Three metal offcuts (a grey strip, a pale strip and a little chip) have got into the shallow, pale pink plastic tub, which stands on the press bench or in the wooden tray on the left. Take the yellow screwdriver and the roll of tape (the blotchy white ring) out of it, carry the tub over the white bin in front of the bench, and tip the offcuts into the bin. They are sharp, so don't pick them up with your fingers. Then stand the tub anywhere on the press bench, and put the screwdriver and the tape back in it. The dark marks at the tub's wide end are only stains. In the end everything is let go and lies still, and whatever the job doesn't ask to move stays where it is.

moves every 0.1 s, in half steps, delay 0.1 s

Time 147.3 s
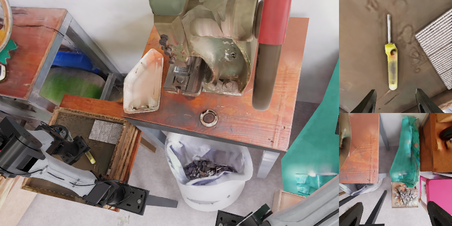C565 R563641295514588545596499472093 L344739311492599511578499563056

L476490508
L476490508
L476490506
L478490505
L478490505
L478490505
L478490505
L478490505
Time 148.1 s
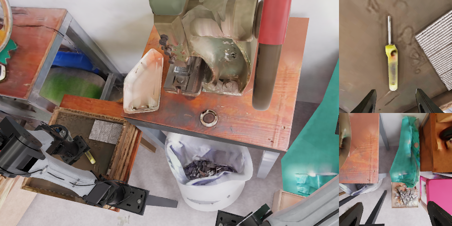C565 R563641295514588545596499472093 L344739311492599511578499563056

L478490507
L484492507
L490494505
L494496504
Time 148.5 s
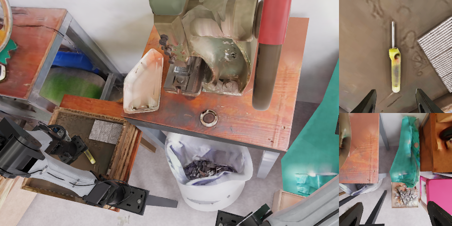C565 R563641295514588545596499472093 L342739312491599512578500563056

L494496504
L494496504
L494496504
L494496504
L496496502
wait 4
L508520493498498496500
L519544483498498494500
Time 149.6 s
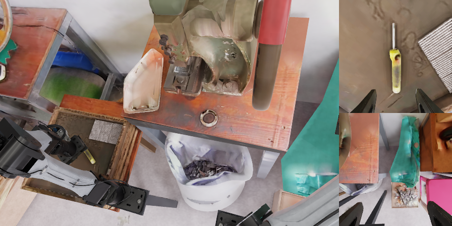C565 R563641295514588545596499472093 L341738312490599512578500563056

L513560489498498494500
L516566493498498494500
L514558497498500494500
L510544499
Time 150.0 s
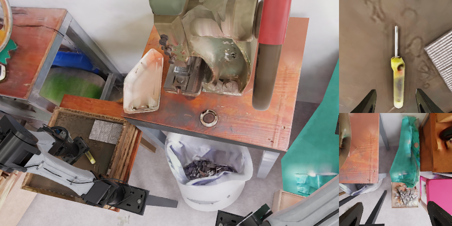C565 R563641295514588545596499472093 L340747313489598513577500563056

L510536501
L504530506
L506522504
L510514501
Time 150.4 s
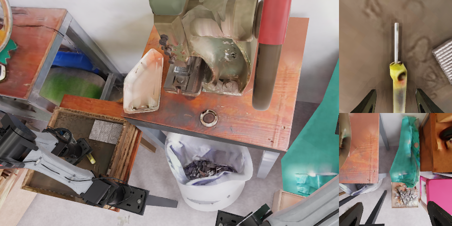C565 R563641295514588545596499472093 L340751313490599512577500563056

L510508501500500498460
L508508501500500498460
L510508501500500498464
L512508499500500498480
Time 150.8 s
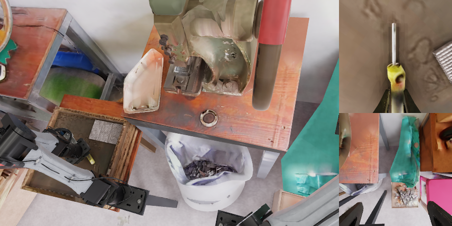C565 R563641295514588545596499472093 L340752313489599513577500563019

L512508499500500498481
L512508499500500496481
L512508499
L508474503500500500490
L503438508502500502490
L507398520504506504490
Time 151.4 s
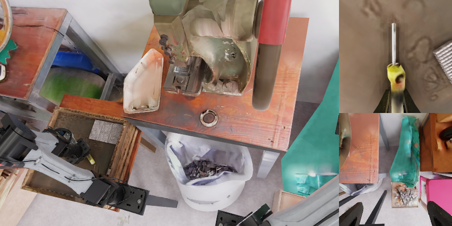C565 R563641295514588545596499472093 L341749312492599511577500563019

L510372533508512505490
L534376554506526504490
L551386575506536504490
L568398586506546502490
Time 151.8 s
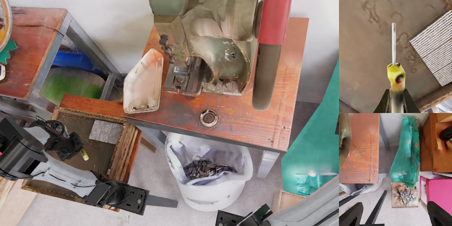C565 R563641295514588545596499472093 L345730317493599512583500555019

L576406587506548500490
L582410587508550499490
L588410586510550499490
L596412584510550499490
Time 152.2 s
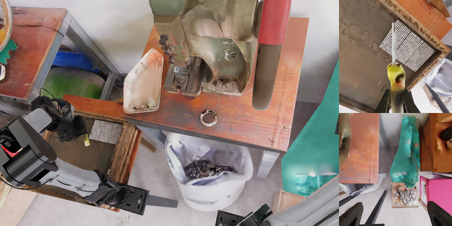C565 R563641295514588545596499472093 L358716329497599512595499531019

L598412582512550499490
L593428572510546497490
L586442560506540496490
L580456551504536496490
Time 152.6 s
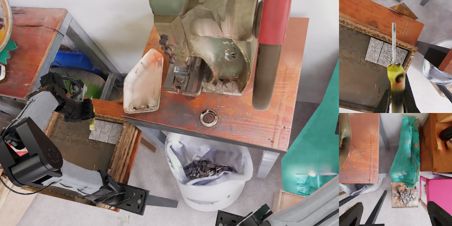C565 R563641295514588545596499472093 L372704340500599514600499506019

L579462549504534496490
L581466547502534494490
L583468545500534494490
L562480532502524494490
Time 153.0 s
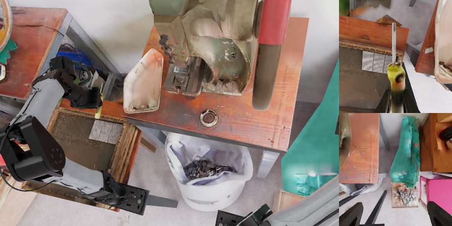C565 R563641295514588545596499472093 L383697348502599515599499488019

L564482532502526496490
L570482533500528496490
L585478542500534496490
L564486532500524496490
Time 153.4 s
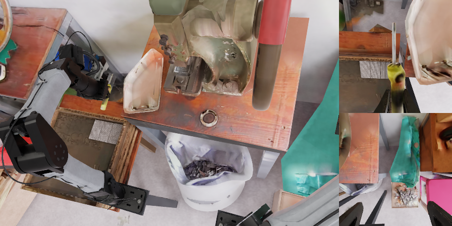C565 R563641295514588545596499472093 L392694354504599516597500474019

L564492532500526496490
L570496535498528496490
L585498544500534496490
L584510551500538498490
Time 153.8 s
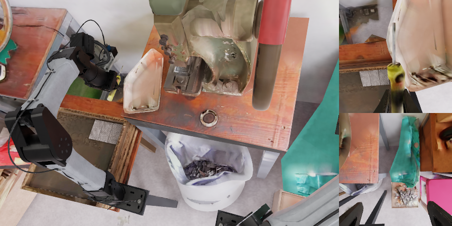C565 R563641295514588545596499472093 L401692361506599516592500462019

L580524553498538498490
L569530548496536498490
L555548540494534498490
L541558539496532498490
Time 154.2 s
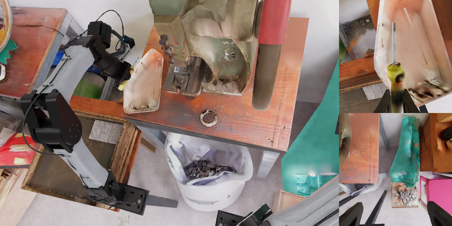C565 R563641295514588545596499472093 L410696370508599514584501446019

L535566540496532498490
L532548528498524496490
L531544516500518496490
L531538512502514494490
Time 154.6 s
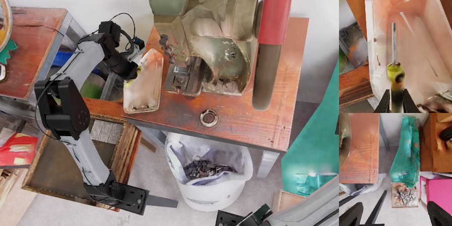C565 R563641295514588545596499472093 L411705375508599512578502438019

L528544506498512494490
L526552494494510494490
L525550490494508494490
L525544486492508495490
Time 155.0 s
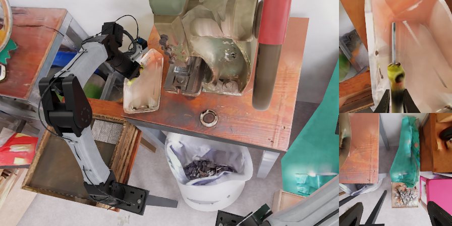C565 R563641295514588545596499472093 L411709379508598516576504436019

L525544478490506497490
L525544478490506497490
L523542478492506497490
L523544478492504497490
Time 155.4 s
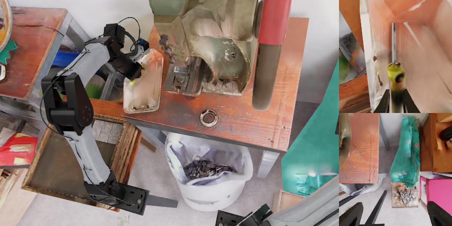C565 R563641295514588545596499472093 L412712379509598515576503435019

L520542477490504497490
L520536475490504497528
L520530477490504497528
L520528477492504497521
